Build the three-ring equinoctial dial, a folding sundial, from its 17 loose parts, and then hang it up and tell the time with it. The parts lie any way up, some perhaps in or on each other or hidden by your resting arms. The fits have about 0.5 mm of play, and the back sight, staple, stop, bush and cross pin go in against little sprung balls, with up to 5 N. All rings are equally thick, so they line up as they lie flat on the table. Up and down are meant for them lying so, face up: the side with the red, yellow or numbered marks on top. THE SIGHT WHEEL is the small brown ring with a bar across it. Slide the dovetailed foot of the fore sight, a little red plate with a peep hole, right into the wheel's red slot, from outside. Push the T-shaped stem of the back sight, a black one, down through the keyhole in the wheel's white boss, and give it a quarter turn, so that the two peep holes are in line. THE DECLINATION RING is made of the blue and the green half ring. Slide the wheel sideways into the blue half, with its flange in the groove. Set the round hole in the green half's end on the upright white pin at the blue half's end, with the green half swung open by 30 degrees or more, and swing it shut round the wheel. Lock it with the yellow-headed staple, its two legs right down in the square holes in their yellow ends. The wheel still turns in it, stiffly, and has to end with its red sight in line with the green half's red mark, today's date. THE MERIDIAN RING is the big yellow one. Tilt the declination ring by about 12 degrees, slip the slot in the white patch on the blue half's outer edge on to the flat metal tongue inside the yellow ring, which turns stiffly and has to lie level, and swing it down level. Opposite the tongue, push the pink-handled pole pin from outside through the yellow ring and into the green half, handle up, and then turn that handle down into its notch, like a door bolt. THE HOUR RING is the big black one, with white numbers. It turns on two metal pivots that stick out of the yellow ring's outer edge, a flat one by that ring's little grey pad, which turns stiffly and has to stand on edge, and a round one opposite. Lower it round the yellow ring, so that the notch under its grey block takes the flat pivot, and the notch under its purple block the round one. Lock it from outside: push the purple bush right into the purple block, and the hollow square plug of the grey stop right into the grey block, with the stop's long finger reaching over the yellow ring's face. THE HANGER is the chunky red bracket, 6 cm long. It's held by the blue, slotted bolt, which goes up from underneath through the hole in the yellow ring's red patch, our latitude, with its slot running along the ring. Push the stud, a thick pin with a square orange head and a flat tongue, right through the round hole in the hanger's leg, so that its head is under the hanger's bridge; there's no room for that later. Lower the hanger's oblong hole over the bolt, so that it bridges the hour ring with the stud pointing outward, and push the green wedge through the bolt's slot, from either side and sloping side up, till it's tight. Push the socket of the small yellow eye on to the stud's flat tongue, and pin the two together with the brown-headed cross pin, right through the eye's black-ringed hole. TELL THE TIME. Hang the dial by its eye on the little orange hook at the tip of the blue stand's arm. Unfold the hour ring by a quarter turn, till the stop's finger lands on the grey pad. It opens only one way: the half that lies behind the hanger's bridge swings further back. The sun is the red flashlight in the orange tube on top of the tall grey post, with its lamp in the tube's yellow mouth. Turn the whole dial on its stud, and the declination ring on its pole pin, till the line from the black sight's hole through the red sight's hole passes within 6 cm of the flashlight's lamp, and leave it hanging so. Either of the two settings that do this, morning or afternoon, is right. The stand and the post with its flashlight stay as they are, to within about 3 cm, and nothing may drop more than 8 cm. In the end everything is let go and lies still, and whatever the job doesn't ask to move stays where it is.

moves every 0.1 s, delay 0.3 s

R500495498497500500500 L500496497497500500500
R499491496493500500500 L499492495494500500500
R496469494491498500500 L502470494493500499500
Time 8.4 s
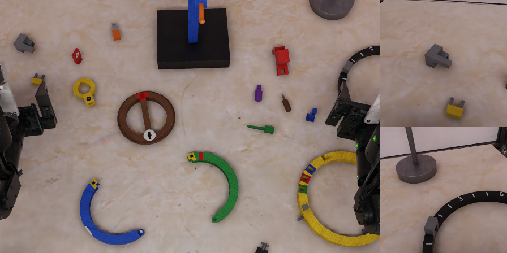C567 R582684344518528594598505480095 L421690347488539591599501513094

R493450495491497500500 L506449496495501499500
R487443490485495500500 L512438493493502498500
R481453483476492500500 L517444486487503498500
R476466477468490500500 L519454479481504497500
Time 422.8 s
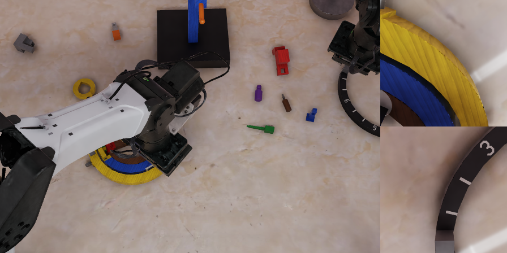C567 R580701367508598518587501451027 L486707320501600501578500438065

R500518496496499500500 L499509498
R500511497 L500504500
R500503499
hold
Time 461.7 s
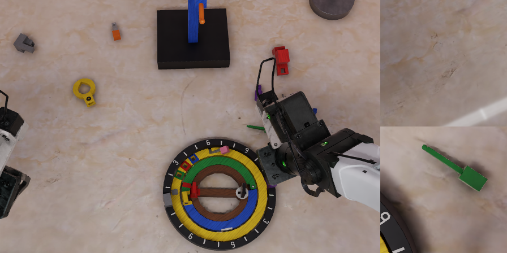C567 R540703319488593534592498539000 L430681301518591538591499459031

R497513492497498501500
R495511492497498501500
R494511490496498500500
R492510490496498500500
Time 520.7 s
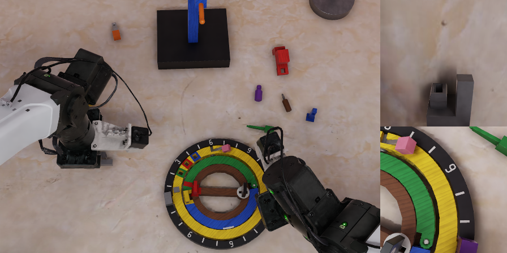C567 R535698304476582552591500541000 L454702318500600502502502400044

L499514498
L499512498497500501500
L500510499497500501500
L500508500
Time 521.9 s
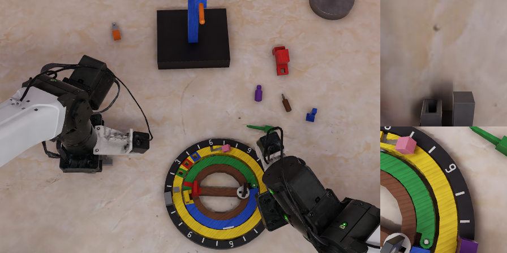C567 R535698304476582552591500541000 L454707318499600500501500400044

hold
L501499502
L501499502
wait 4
R499505501 L500500500500500500474
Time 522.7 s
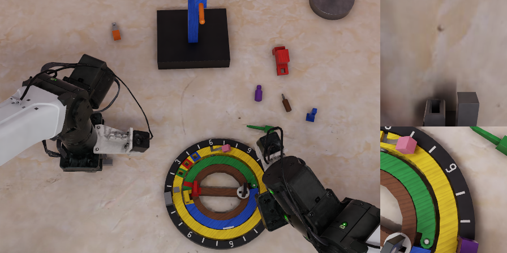C567 R535698304476582552591500542000 L454707318499600500502500400044

R497511502501500501500 L500500500500500500474
R498517502 L500500499500500500486
R497519502501500501500 L500500499500500500490
R495511503 L500500499500500500490
R493504505503500503500 L500500499500500500490
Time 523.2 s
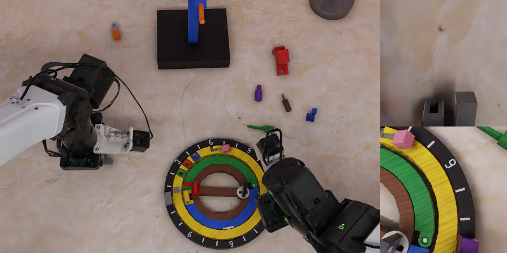C567 R536701303477583551591499542000 L454707318500600500502500400029

R493500506503500503500 L499495498
R496503504 L498490496499500501490
R498504502500500500500 L500481497499499501490
R500505499 L502472498500498500490
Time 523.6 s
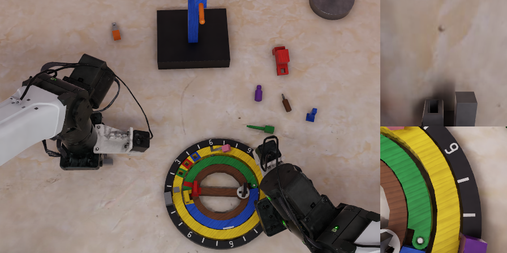C567 R536705303477583551591499542000 L454707318500600500502500400029

R502506497498500499500 L510473491501495500490
R503507496497500498500 L518477481502493500490
R504507495497500498500 L525485470501492500490
R505508494497500497500 L529493464500491500490
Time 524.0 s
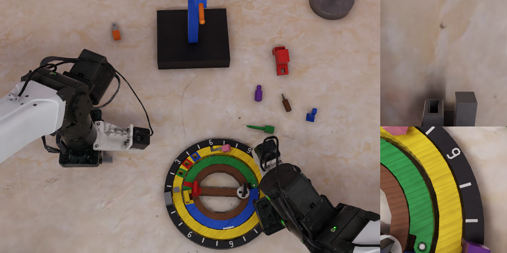C567 R535705303476582552591500542000 L454704319499600499502499400029

R505508494496500497500 L524499463498489501490
R505508494496500497500 L524501463498489501490
R505508494496500497500 L525500465499489501490
R505508494496500497500 L525500465500489500490
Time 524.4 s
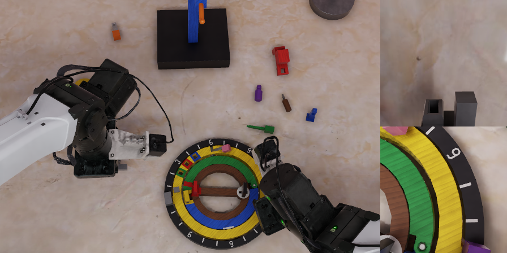C567 R535705303476582552591500542000 L463700312500600501506501400029

R505508494496500497500 L525500468501490499490
R505508494497500497500 L522501473501490499490
R504507495497500498500 L518501480502492499490
R504507496497500498500 L513506488502493499490
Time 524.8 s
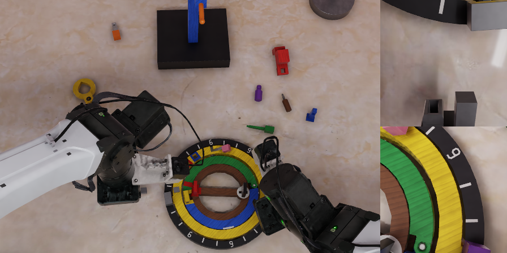C567 R535705303476582552591500542000 L472701301499600499511499401029

R504507496497500498500 L507511493501494500490
R504507496498500498500 L504514495500495501490
R504506496498500498500 L504514496500497501490
R504506496498500498500 L505512496
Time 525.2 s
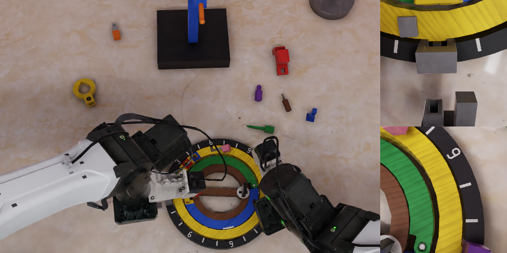C567 R535705303476582552591500542000 L478702295500600500515500401029

R504507496498500498500 L504508496
R504506496498500498500 L504506498
R504507496498500498500 L505505500
R504507496498500498500 L506504501
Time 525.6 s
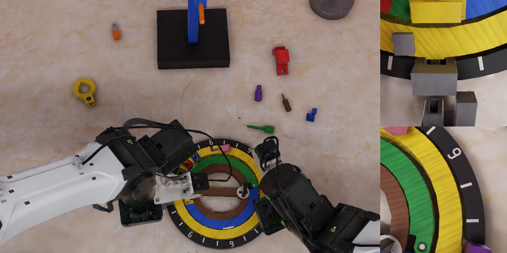C567 R535705303476582552591500542000 L480705295500600500518500402029

R504507496498500498500 L509503501
R504507496498500498500 L509500502
R504507496498500498500 L507499501
R504507496498500498500 L504499500
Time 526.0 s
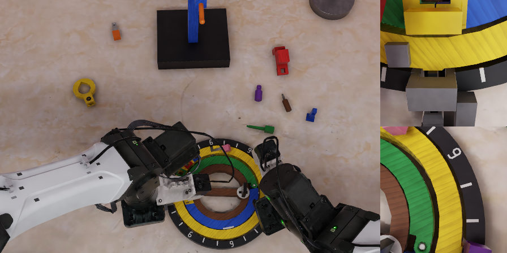C567 R535705303476582552591500542000 L481707295499600499518499402029

R504507496498500498500 L504499500
R504507496498500498500 L504499500
R504506496498500498500 L504499500
R504507496498500498500 L503499500
R504507496498500498500
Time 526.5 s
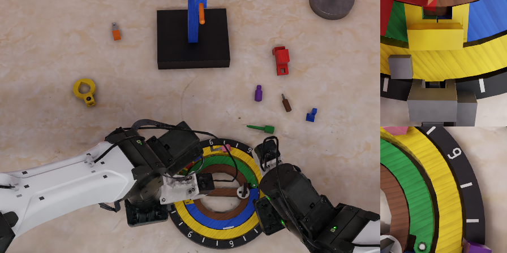C567 R535705303476582552591500542000 L482707295499600499518499402029

R504507496498500498500
R504507496498500498500
R504506496498500498500
R504507496498500498500
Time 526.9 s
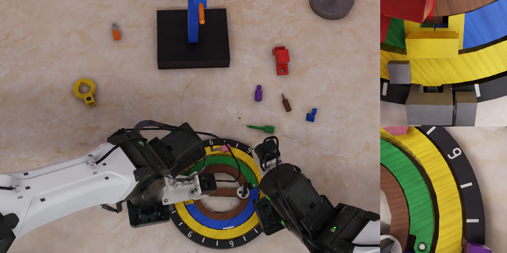C567 R535705303476582552591500542000 L483707295499600499519499402029

R504507496498500498500
R504507496498500498500 L499500502
R504507496498500498500 L499500503
R504507496498500498500 L499500503499501500490
R504507496498500498500 L500500503
R504507496498500498500
R504507496498500498500
R504507496498500498500 L498500500
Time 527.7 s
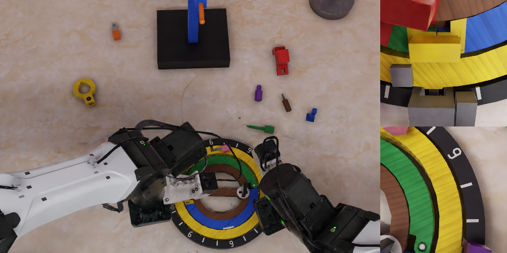C567 R535705303476582552591500542000 L483707295500600499519500402029

R504507496498500498500 L497499500
R504507496498500498500 L498499500
R504507496498500498500 L498499500
R504507496498500498500 L498500500
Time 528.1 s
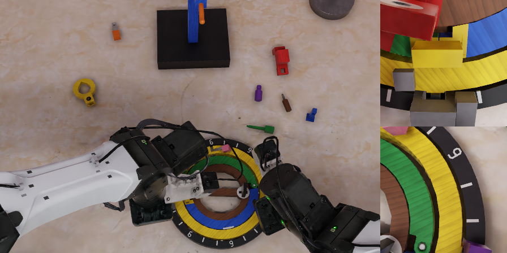C567 R535705303476582552591500542000 L484707295500600499519500402029

R504507496498500498500 L498500499
R504507496498500498500
R504507496498500498500
R504507496498500498500
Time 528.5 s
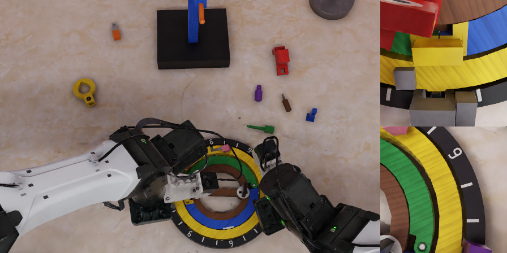C567 R535705303476582552591500542000 L483707296499600499517499402029

R504507496498500498500
R504507496498500498500
R504507496498500498500 L501500497
R504507496498500498500 L501500496
R504507496498500498500 L501500496
R504507496498500498500 L501500496
R504507496498500498500 L501500497
R504507496498500498500 L500500497
R504507496498500498500 L500500497
R504507496497500498500 L500500497
R504507496498500498500 L500500498
R504506496498500498500 L500500498
R504506496498500498500 L500500498
R504507496498500498500 L499500498
R504507496498500498500
R504507496498500498500
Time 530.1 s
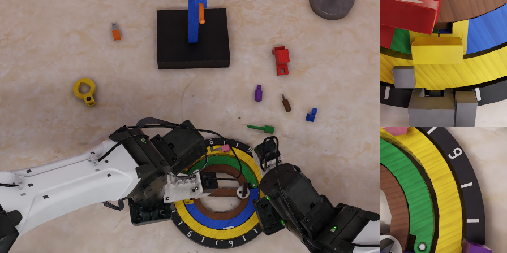C567 R535705303476582552591500542000 L483707295499600499518499402029

R504507496498500498500
R504506496498500498500 L501498501
R504507496498500498500
R504507496498500498500 L500498502
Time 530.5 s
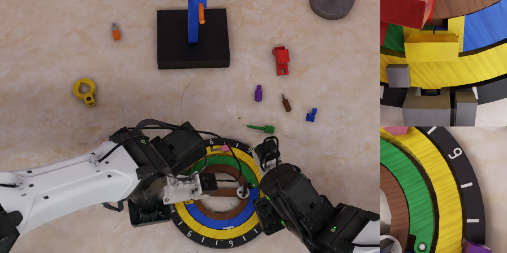C567 R535705303476582552591500542000 L483707295499600498518498402029

R504507496498500498500 L499497504
R504507496498500498500 L499497504
R504507496498500498500 L499498503
R504507496498500498500 L500498503
R504507496498500498500 L501498503
R504507496498500498500 L501498503
R504507496498500498500 L501498503
R504507496498500498500 L501498503
R504507496498500498500 L501498503
R504507496498500498500 L501498503
R504507496498500498500 L501498503
R504507496498500498500 L501498503
R504507496498500498500 L501498502
R504507496498500498500
R504507496497500498500
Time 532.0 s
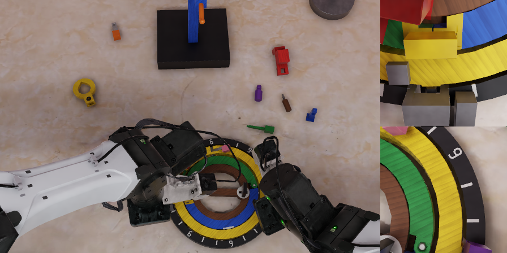C567 R535705303476582552591500542000 L483706295499600498517498402029

R504507496498500498500
R504506496498500498500
R504506496498500498500 L502501499
R504507496498500498500 L503501498
R504507496498500498500 L504501498
R504507496498500498500 L504501498
R504507496498500498500 L504502499
R504507496498500498500 L505502499
R504507496498500498500 L505503499
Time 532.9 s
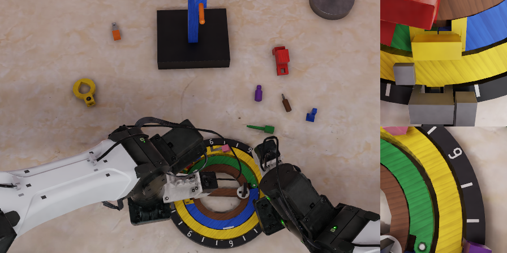C567 R535705303476582552591500542000 L483706295499600499518499402029

R504507496498500498500 L506503499
R504506496498500498500 L507504500
R504507496498500498500 L508504500
R504507496498500498500 L508505500
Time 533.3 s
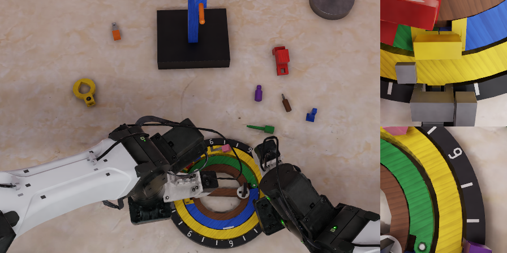C567 R535705303476582552591500542000 L483705296499600499518499402029

R504507496498500498500 L507506500
R504507496498500498500 L507507499
R504507496498500498500 L507507499
R504507496498500498500 L507507499
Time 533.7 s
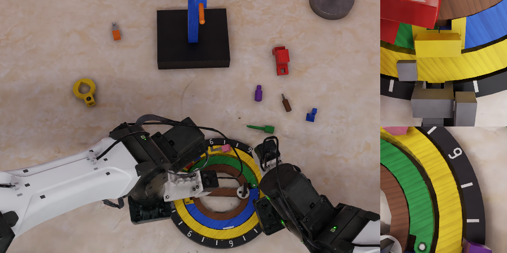C567 R535705303476582552591500542000 L483705295499600498518499402029

R505507496498500498500 L507506500
R504507496498500498500 L506505501
R504507496498500498500 L506502502
R504507496498500498500 L506500503
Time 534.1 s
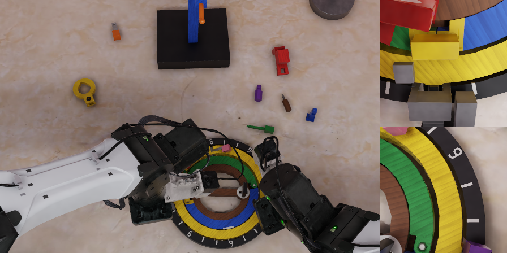C567 R535705303476582552591500542000 L483706295498600498518498402029

R504507496498500498500 L505500503
R504507496498500498500 L505500503
R504507496498500498500 L505500503
R504507496498500498500 L505500503
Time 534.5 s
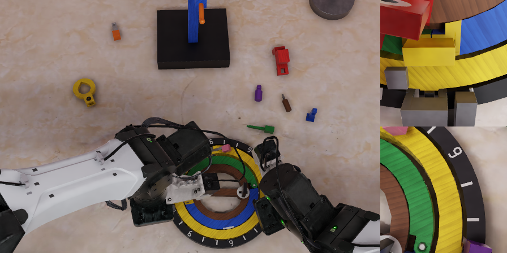C567 R535705303476582552591500542000 L484706295497600497518498402029

R504506496498500498500 L505500503
R504507496498500498500 L505500503
R504507496498500498500 L505500503
R504507496498500498500 L505500503
R504507496498500498500 L505500503
R504507496498500498500 L503500504
R504507496498500498500 L501500505
R504507496498500498500 L501500504502501498490
R504507496498500498500 L502500503502501498490
R504507496498500498500 L502500503503501498490
R504507496497500498500 L501500503503501499490
R504507496497500498500 L501500503504501499490
R504506496498500498500 L501500503504501499490
R504506496498500498500 L501501503504501499490
R504506496498500498500 L501500502504500498490
R504507496497500498500 L501500503503500498490
R504507496497500498500 L500500503502500498490
R504507496498500498500 L500500503
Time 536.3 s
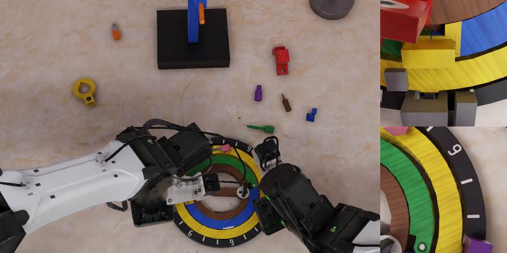C567 R535705303476582552591500542000 L484707295496600498518499402029

R504506495498500498500 L500500503
R504506496498500498500 L500500504501500498490
R504507496497500498500 L500500504
R504507496497500498500 L500500504500500498490
R504507496498500498500 L500500504
R504506495498500498500 L500500504499500498490
R504506496498500498500 L501500503
R504507496497500498500 L501500502498499498490
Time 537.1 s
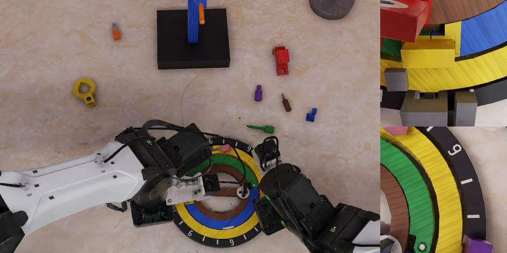C567 R535705303476582552591500542000 L484707295496600499517500402029

R504507495497500498500 L501500498497500499490
R503507495497499498500 L500500496495500500490
R503507494497499498500 L499499494495500500490
R503507494497499498500 L499499495495500500490
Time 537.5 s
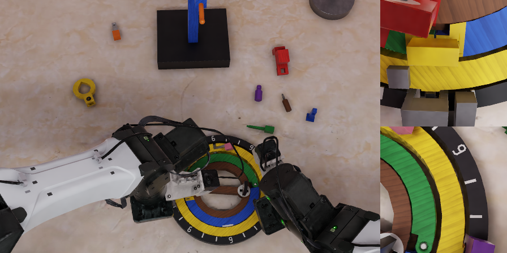C567 R535705304477582552591499541000 L484707297499600500518500402029

R503507495497499498500 L499499495495500500490
R503507494497499498500 L500499495496501501490
R503507494497499498500 L500499494
R503507494497499498500 L500499495499501501490
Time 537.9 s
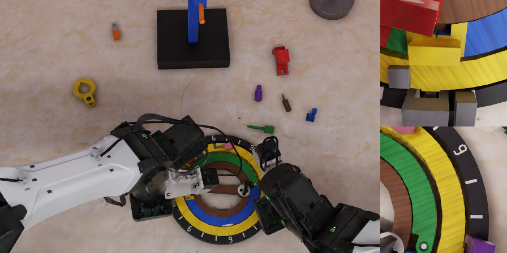C567 R535705304477582552591499541000 L484707297499600499518499402029

R503507494497499498500 L500499495
R503507494497499498500 L500499496
R503507494497499498500 L500498496501501501490
R503507494497499498500 L500498496
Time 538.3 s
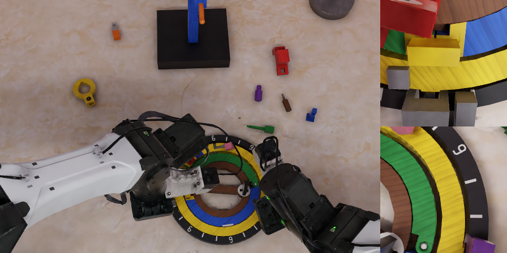C567 R535705304477582552591499541000 L484707297499600497518497402029

R503507494497499498500 L500498497
R503507494497499498500 L499498499503500501490
R503507494497499499500 L499498501503499500490
R502507494496499499500 L498498502504499500490
R502507494496499499500 L498498502504499500490
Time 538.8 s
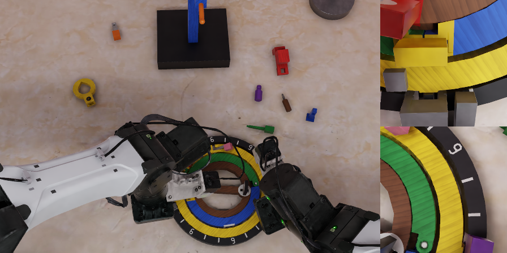C567 R536705304478582553591498541000 L484707296498600496517497401029

R502507494496499499500 L498498502505499500490
R502507494496499499500 L498498503505499501490
R502507494496499499500 L498499503504499501490
R502507494496499499500 L498499502503500501490
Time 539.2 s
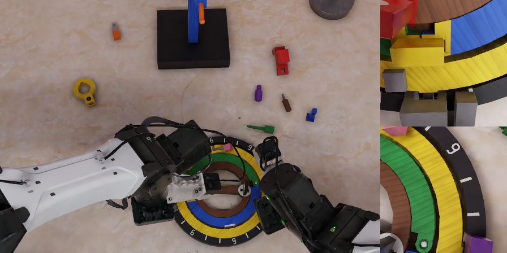C567 R536705304478582553591498541000 L484707295498600497517497401029

R502507493496499499500 L498499502
R502507493496499499500 L497499502501499501490
R502507494496499499500 L497500502
R502507494496499499500 L497500502
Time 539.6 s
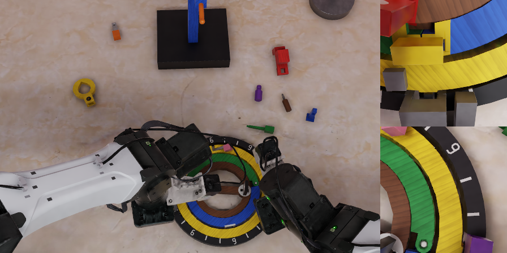C567 R536705304478582553591498541000 L484707295498600500517500401029

R502507494496499499500 L497500502499499501490
R502507494496499499500 L497500501
R502507494496499499500 L498500501498499500490
R502507493496499499500 L498501500
R502507493496499499500 L499501499497500500490
R502507494496499499500 L499501499496500500490
R502507494496499499500 L499501499496500500490
R502507494496499499500 L499501498497500501490
R502506493497499499500 L499502497497501501490
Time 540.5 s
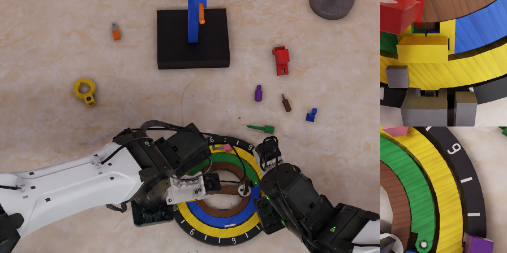C567 R536705304478582553591498541000 L484706295499600501517501402029

R502506493497499499500 L499502497
R502507494496499499500 L499503497
R502507494496499499500 L499503497
R502507494496499499500 L499503497
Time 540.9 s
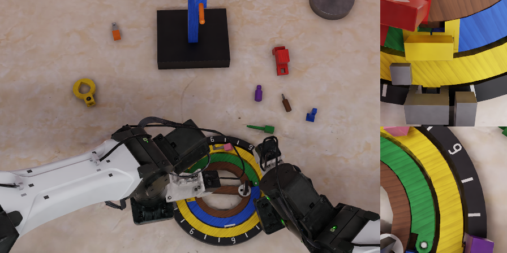C567 R536705304478582553591498541000 L484706296499600499518499402029

R502506493497499499500 L499503497
R502506493497499499500 L499502497
R502507494496499499500 L499502498
R502507494496499499500 L499501498
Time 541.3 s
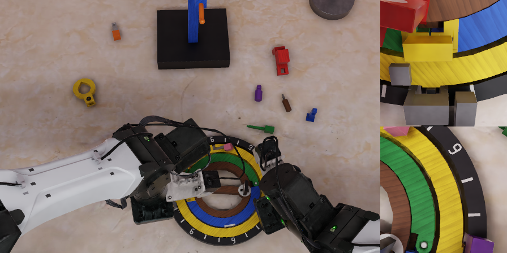C567 R536705304478582553591498541000 L484706296499600498518499402029

R502507494496499499500 L499501498
R502506494497499499500
R502506493497499499500
R502506494497499499500
R502507494496499499500
R502507494496499499500
R502507494496499499500
R502506494497499499500
R502506493497499499500
R502506493497499499500
R502506494496499499500
R502507494496499499500 L499501500499500500490
R502507494496499499500
R502506493496499499500 L499501500498500500490
R502506493497499499500
R502506494497499499500 L499501500
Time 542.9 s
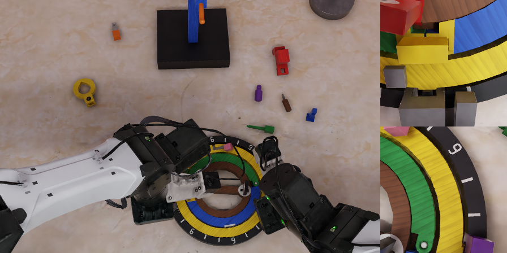C567 R536705304478582553591498541000 L484706295499600497517498402029

R502507494496499499500
R502507494496499499500 L499500501
R502506494497499499500 L500500501502501501490
R502506494497499499500
